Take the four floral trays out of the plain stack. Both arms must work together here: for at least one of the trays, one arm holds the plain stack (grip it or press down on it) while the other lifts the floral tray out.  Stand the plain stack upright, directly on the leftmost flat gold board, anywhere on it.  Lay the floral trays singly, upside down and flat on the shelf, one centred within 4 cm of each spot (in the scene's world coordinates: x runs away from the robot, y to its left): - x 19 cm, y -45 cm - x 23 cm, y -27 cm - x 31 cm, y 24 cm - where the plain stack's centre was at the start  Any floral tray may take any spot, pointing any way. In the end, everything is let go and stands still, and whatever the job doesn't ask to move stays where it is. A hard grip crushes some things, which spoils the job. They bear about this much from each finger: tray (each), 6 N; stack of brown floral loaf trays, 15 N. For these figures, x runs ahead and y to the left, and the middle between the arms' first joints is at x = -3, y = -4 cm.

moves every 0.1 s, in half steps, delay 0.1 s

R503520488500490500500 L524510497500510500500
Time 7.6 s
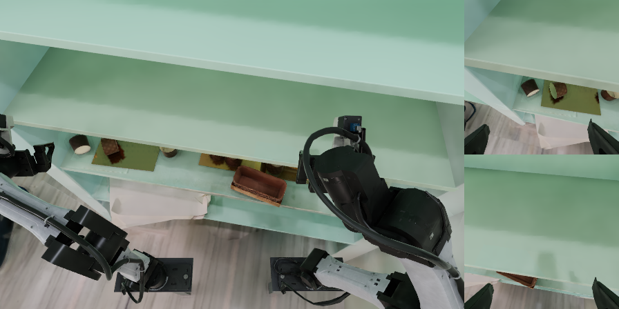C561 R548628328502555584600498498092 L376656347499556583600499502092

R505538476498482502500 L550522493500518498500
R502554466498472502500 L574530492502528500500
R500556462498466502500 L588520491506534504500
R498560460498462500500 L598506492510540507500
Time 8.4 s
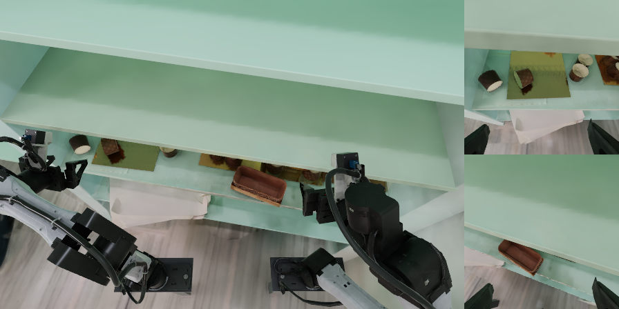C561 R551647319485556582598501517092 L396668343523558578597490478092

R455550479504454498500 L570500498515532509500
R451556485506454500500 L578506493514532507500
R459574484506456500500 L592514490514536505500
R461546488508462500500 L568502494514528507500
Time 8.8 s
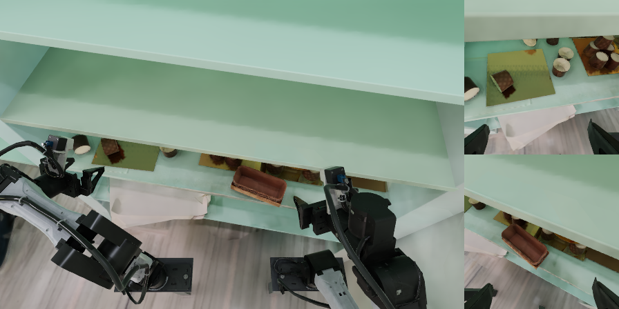C561 R549659317476557578595499530092 L406672341535557575593491464092

R453542493512458501500 L568504496514530507500
R456550497514458501500 L576508493514532505500
R464570498510462501500 L589516489514536503500
R468544498510466501500 L566506492514526505500
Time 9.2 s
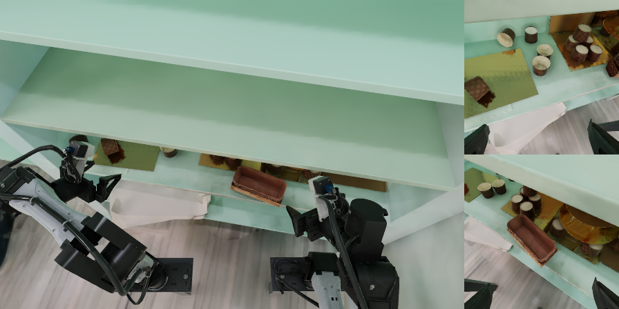C561 R546671317466557575591499541092 L417677340546555569586491450092

R468540502514464503500 L566508492516526507500
R472548508516466503500 L574512492514530505500
R475566512516464505500 L585520489514534503500
R476540507514468503500 L564510492514526501500
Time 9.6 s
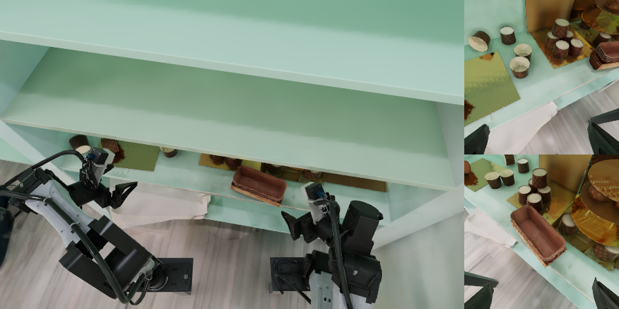C561 R544683318458555572586500551092 L428681338556554563578492438092

R483538513516468505500 L564510490514526501500
R487542523516468505500 L569514488514528501500
R492564529512466507500 L583522485514532499500
R489542519510472507500 L560512490514524501500
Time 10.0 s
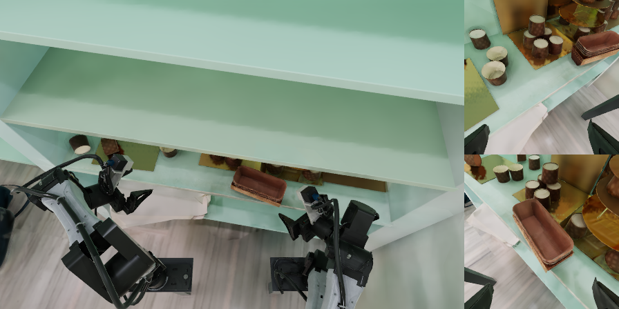C561 R544693322449552568580499560092 L439686335566552554568491427092

R497536524513470509500 L557512489516524501500
R506534540517468509500 L565516488516526499500
R511546547513464511500 L579522481516532497500
R509536542513466511500 L581524479514534497500
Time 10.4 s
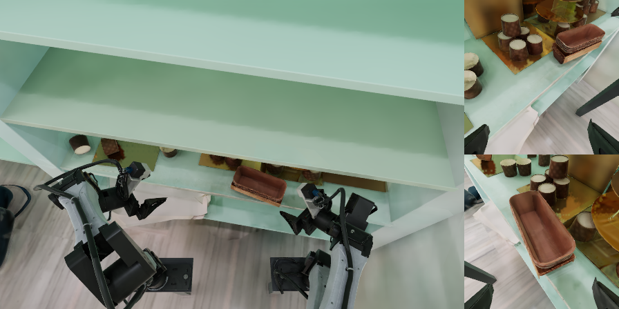C561 R546702328438550561571502570092 L450691333573551545556492417092

R510520539517470509500 L579524477514534497500
R515504541522474507500 L573522478514532495500
R514484537526482502500 L569520476514530493500
R510474527526488500500 L563516476512526493500
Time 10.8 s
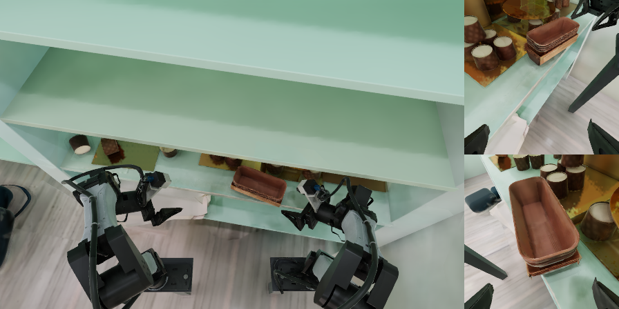C561 R547711332427547550561510579092 L462697329581549531539494408092

R505470522524494499500 L555512479512524493500
R507474520518496501500 L545506483510518493500
R507476518514498501500 L533502490510512493500
R505476518512500503500 L529500490508510494500
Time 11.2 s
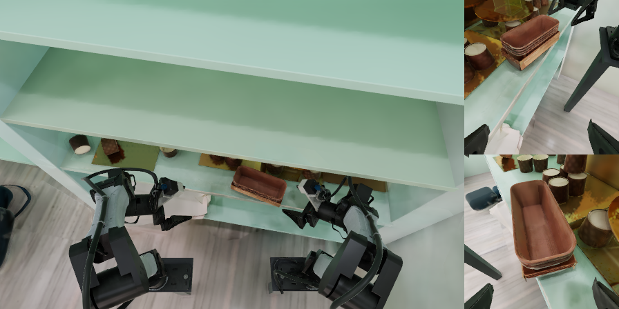C561 R547710333426545550558505581092 L470701325585547521526497403092

R503480512508500504500 L525498490506508494500
R502488508 L523496491504508494500
R502492506 L522496493504508494500
L522498493506508494500
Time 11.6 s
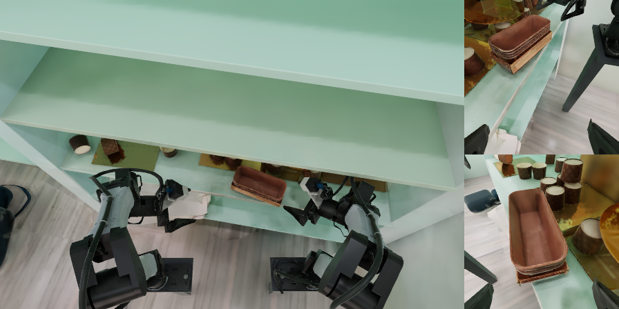C561 R548708335425542552557502582092 L473703324587547517520498402092

L522500493504506494500
L522498493504506494500
L516494495502502494500
L512492497502500494500
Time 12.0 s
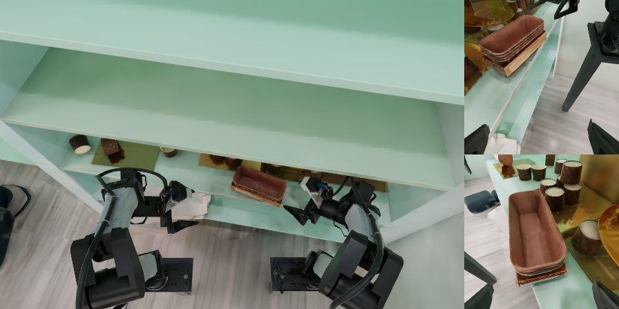C561 R548707335425541552557502582092 L475704323587547514516499401092

L508492498502500494500
L508490498504500494500
L508490500504500494500
L508490500504500494500
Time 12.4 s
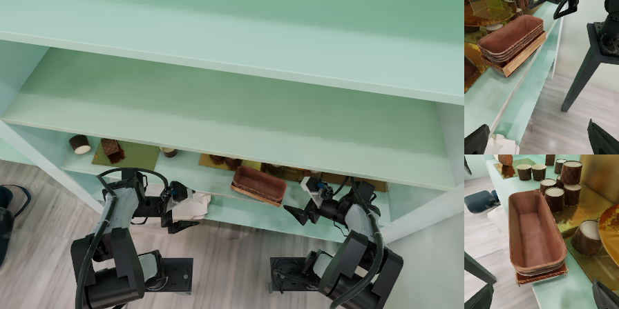C561 R548707335425541552557501582092 L475704323588546514516499401092

L506492500
L504494500
L502496500
hold
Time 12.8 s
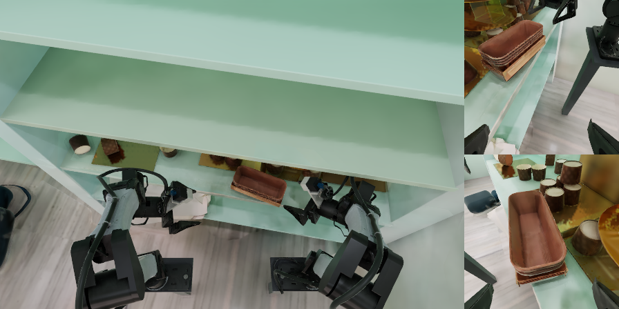C561 R548707335425541552557502582092 L476703322589544514516500401092

hold
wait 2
R494510504498492494500
R487520509495484490500
R475532516493474486500
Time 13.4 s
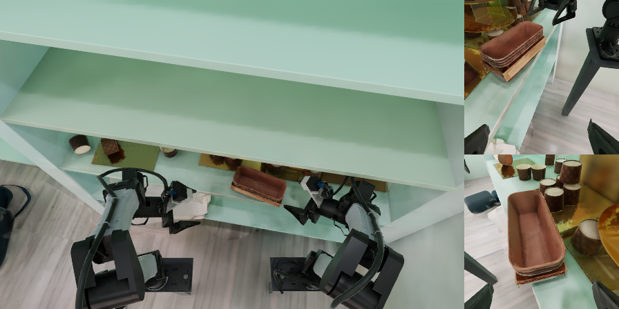C561 R548708335425542551557503582092 L476703322589544515516500401092

R465542516493466482500
R457544519495470482500
R455544517497476482500
R457540511493486486500
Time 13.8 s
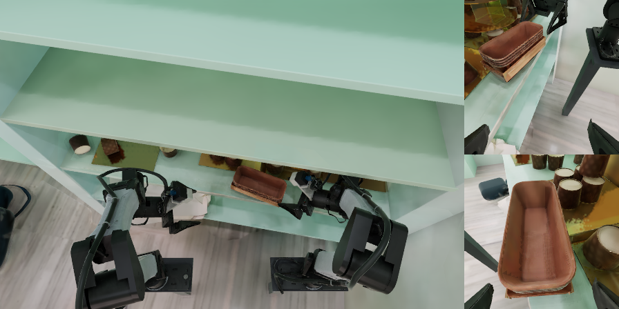C561 R542713340420548537542500591092 L476703322589544515516500401092

R460540506489494491500
R474532498486500495500
R477534485482502499500
R479536483484502499500
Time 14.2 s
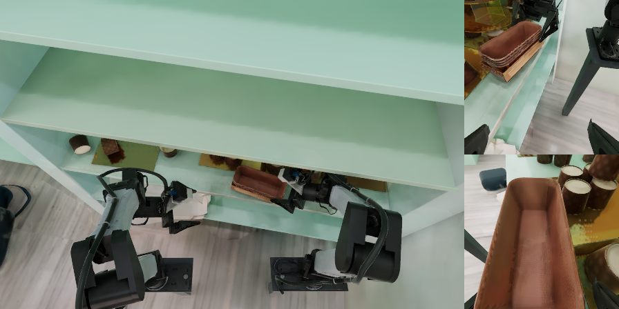C561 R537716344421551534537495593092 L476703322589544515516500401092

R481532479486500499495
R489528477486502499495
R493522476488500499492
R493522476490500499492
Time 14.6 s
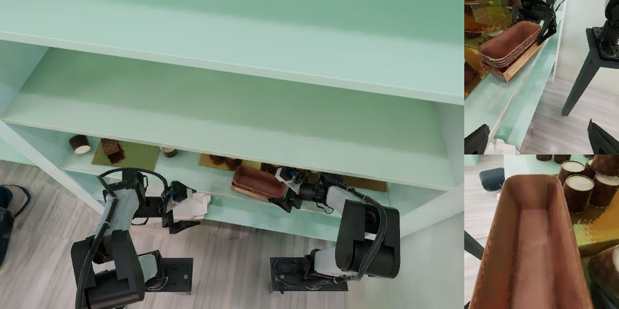C561 R535718345421552534538498592087 L476703322589544515516500401092

R493520478492498498492
R493520478492498498492
R495516484494500498492
R497510488496500498492
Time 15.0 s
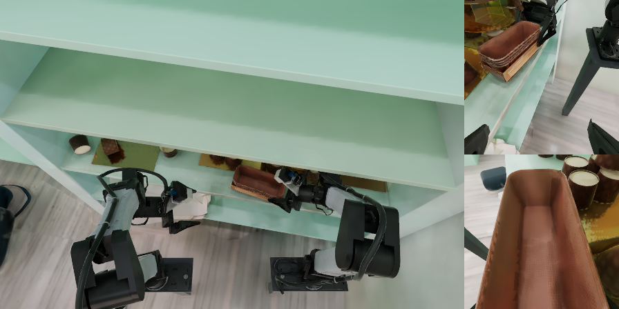C561 R535719343422553533538500592076 L476703322589544515516500401092

R497508488496500498493
R497508490496500498495
R497508490496500498495
R497498488496500500506
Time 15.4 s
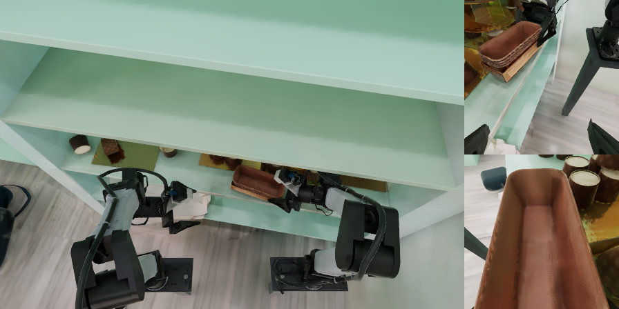C561 R535719343422553533538500592075 L476703322589544515516500401092

R497488486498500502500
R497478488
R498468492502500506500
R500468502506500506500
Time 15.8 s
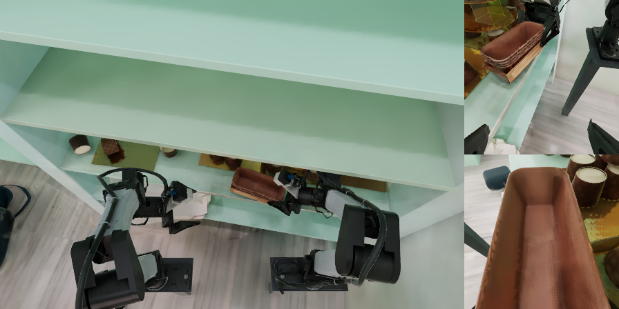C561 R534719340422554531538503592075 L476703322589544514516500401092

R501470510510500505500
R501472514510500505500
R501474514510500505500
R501474514510500505500
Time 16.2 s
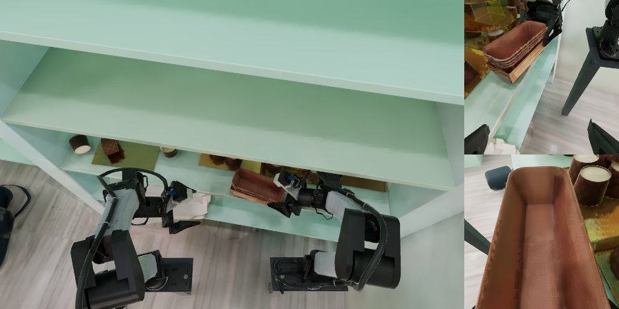C561 R534718339422554530538504592075 L476703322589544514516500401092

R501474514510500505500
R501476514508500506500
R499478512508498506500
R499482510506498506500
